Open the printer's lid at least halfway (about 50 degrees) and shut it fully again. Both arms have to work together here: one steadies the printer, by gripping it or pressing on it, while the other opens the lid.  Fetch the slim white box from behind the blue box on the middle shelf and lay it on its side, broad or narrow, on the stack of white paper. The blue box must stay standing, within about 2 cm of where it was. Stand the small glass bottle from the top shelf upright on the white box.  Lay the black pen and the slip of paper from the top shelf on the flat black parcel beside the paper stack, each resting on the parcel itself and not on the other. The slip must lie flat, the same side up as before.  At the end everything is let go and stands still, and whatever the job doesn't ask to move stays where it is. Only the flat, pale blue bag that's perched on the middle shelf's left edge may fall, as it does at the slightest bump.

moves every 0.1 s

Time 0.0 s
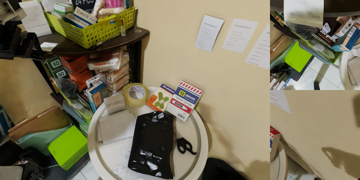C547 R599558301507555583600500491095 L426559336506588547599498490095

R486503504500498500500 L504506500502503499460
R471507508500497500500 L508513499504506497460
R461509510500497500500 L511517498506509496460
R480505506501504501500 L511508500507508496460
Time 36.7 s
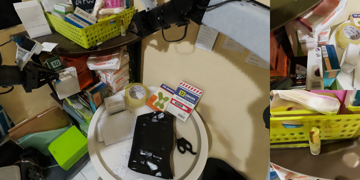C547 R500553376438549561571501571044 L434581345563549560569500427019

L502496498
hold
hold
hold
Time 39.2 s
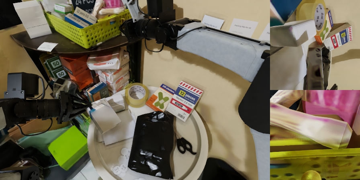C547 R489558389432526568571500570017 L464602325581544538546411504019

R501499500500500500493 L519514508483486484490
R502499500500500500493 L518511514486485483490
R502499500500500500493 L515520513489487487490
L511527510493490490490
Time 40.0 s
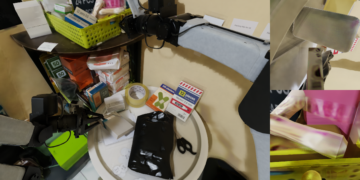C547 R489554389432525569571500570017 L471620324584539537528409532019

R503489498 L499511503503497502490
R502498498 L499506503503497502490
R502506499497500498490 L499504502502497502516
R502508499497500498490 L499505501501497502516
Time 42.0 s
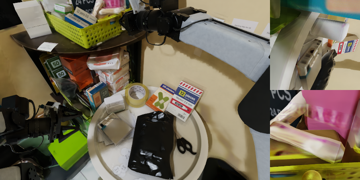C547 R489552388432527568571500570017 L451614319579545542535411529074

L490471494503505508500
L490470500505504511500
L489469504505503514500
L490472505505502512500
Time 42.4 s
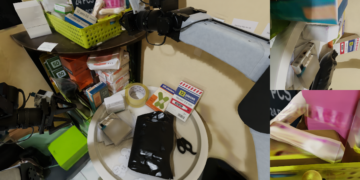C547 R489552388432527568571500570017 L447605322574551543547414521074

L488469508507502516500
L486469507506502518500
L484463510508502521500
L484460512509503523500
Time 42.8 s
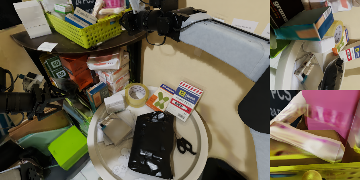C547 R489552388432527568571500570017 L441595328563560549563424512074

L490473504506503517500
L489474503505503517500
L487472504505502518500
L490473504505503515500
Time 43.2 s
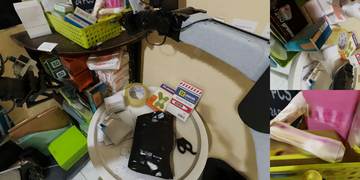C547 R489552388432527568571501570017 L437586332552567553577436506074

L489471507507503517500
L487472507506503518500
L490476505505503515500
L487471508507503517500
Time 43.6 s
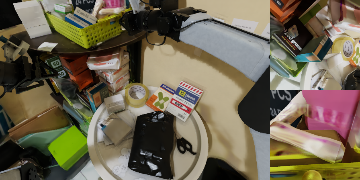C547 R489552388432527568571501570017 L433578336541570558586449500074

L486471508506503519500
L489475506505503516500
L488472507507503517500
L486471507507503519500
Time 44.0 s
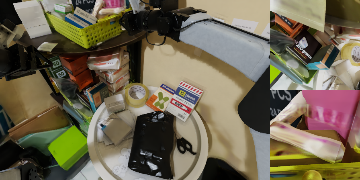C547 R489552388432527568571501570017 L429570340531572562593465495074

L489475506505502516500
L488472507506502517500
L488476505505502516500
L488474506506503516500
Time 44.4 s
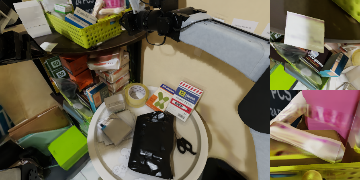C547 R489552388432527568571501570017 L425562344520571567598480492074

L491481502504502512500
L494484501503502510500
L495485500503502509500
L496484501503502508500
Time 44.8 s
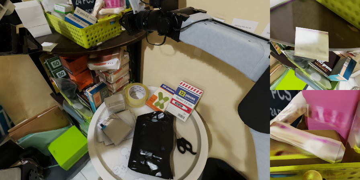C547 R489552388432527568571501570017 L423557346514570570599490491074

L496484500503502508500
L497485500503502507500
L498486500502502506500
L498487500502502506500
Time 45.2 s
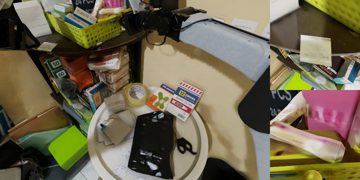C547 R489552388432527568571501570017 L422554348510569572599496490074

L498487500502502506500
L498489498502502505500
L499491497501502503500
L500493496501502502500
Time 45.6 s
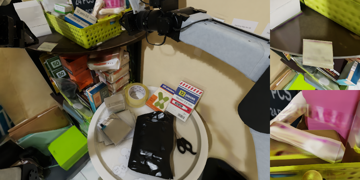C547 R489552388432527568571501570017 L421553349509568573599499489074

L500493496
L500494496
L500494496
L501495496
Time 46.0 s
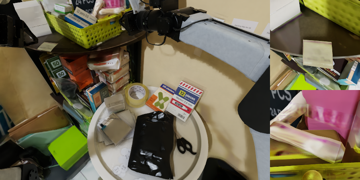C547 R489552388432527568571500570017 L421552348509568573599500488074

L501496497
L501498498
L501499498
hold
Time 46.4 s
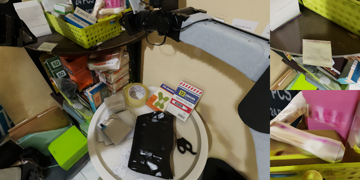C547 R489552388432527568571500570017 L421552348509568573599501487074

hold
hold
R510496489501500501508 L502501510502499500500
R520493479503500502500 L502503520504499500500
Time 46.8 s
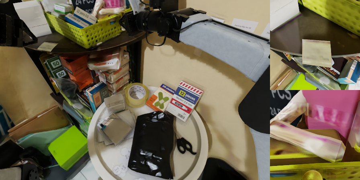C547 R489554388432528568571501571017 L422551348509568573599501487074

R529489468504500502500 L501504529506497501500
R526474475506500503500 L499506526504497501500
R526470473507502504500 L499512528503497500500
R524481470506504503500 L500514530502497500500
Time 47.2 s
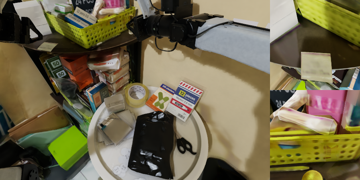C547 R497553380432526569571501570017 L423552354509565575599502486074

R524499466502504501500 L502516530502497500500
R514506468501506500500 L503518529501497500500
R504510470502507501500 L502517526502497500500
R497516468501508501500 L501516525502497500500
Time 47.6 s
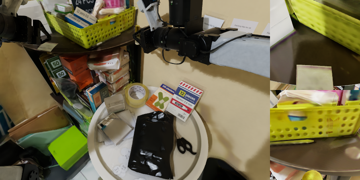C547 R501559370435528570573500568017 L424556361510565576599502486074

R495511474501507501500 L500513521502497500500
R495509476502509502500 L499515517501497500500
R497508478504512503500 L500518514500497500500
R496514473504513503500 L500521513499498500500
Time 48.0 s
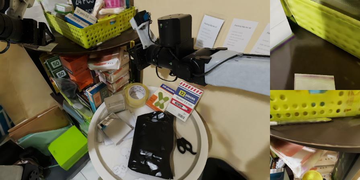C547 R497568361439530573576499564017 L425559364510564576599502486074

R497507479503511504500 L500518512
R499506481503512504500 L499518509
R500506481504514505500 L499517507499497500500
R498513476504515504500 L499518505499497500500
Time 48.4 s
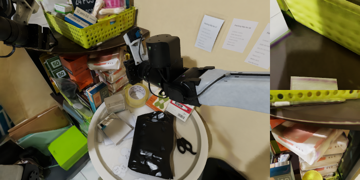C547 R493575354445530578581498559017 L425564366510566575599502486074

R499509479503511504500 L499513504
R500509481503512504500 L498509504
R501511482503514504500 L498507504
R499520477502515503500 L499507503
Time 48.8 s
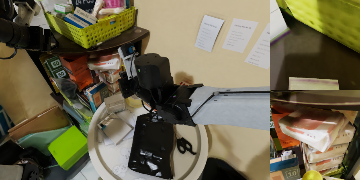C547 R490580346450527582585498553017 L425565366510565575599502486074

R498518480501512503500 L499507503
R500524482501514502500 L499507503
R503528482501516502500 L499506501
R503532479501518502500 L499506500
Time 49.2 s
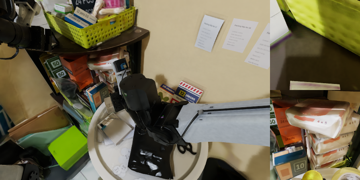C547 R486586339457526586589498545017 L425565367508564576599502487074

R500535472501519503500 L499506498
R501534472502521505500 L499506498497500499500
R506529477502521506500 L500506498497500500500
R506531481502517505500 L499506497497500500500
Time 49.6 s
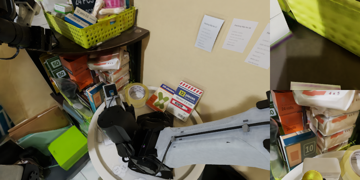C547 R481597329467525591594499535017 L425565367508564577599502488074

R505532484502513504500 L499506497497500500500
R503531485501510503500 L500506498497500500500
R504533487501507502500 L500506498
R506529490500505501500 L500506497
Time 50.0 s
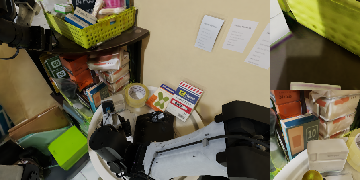C547 R479607325471524593595500530017 L425565367508564577599502488074

R508526494501504500500 L500506498
R509523495500504499500 L500506498
R508521494500503499500 L500506498
R508517494500503499500 L500505498
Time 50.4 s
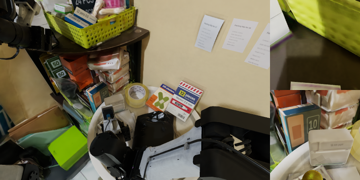C547 R478613324471524593595500530017 L425565367508564577599502488074

R509515495500503498500 L500505498
R511515495500503498500 L500504499
R511516496500503497500 L500504499
R512517496500503497500 L500504499
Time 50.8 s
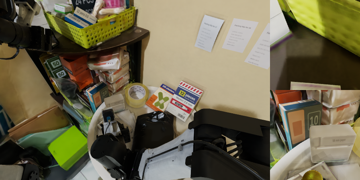C547 R478616324471524593595501530017 L425565367508564577599502488074

R511518496500503497500 L500504499
R512515496500503497500 L500504499
R511511496500503497500 L500504499
R511508496500503497500 L500504499
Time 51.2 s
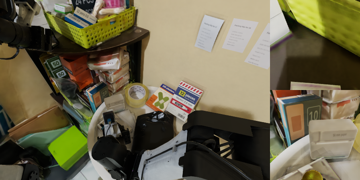C547 R478618324471524593595500530017 L425565367508564577599502488074

R511507496500503497500 L500504499
R511507496500503497500 L500504499
R511508496500503497500 L500504499
R509506497500503498500 L500504499
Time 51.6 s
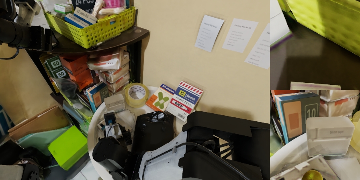C547 R480619323472524593596499529017 L425565367508564577599502488074

R506504498 L500504499
R504504499 L500504499
R503504499 L500504499
R502504500 L500504499
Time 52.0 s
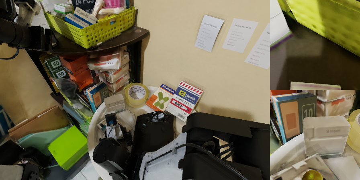C547 R481619323474524594596499527017 L425565367508564577599502488074

R502504500 L500504499
R501504500 L500504499
R501503500 L500504499
R501503500 L500504499
R501503500 L500504499
R501503500 L500504499
R501503500 L500504499
R501503500 L500504499
R501503500 L500504499
R501503500 L500504499
R501503500 L500504499
R501503500 L500504499
R501503500 L500504499
R501503500 L500504499
R501503500 L500504499
R501502499 L500504499
R501501499 L500505499499500502500
R501501499499500498527 L500505499
R501501500499500499527 L500505499
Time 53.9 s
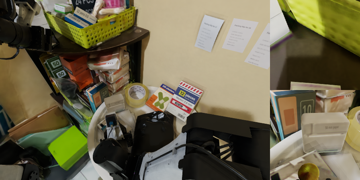C547 R482621322475526593596495527035 L425565367508564577599503488074

R499496500500500501516 L500505499
R494489502502500505500 L500505499
R494489502502500505500 L500504499
R494489502502500505500 L500505499
R496488495502500505500 L500505499
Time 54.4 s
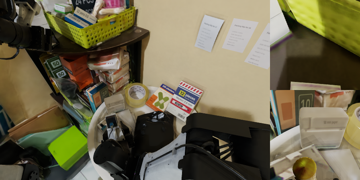C547 R482622322476527593596494527043 L425565367508564577599503488074

R498487488502500505500 L500505499
R502478477502500505500 L500505499
R507468469501500505500 L500505499
R508467474501501505500 L500505499
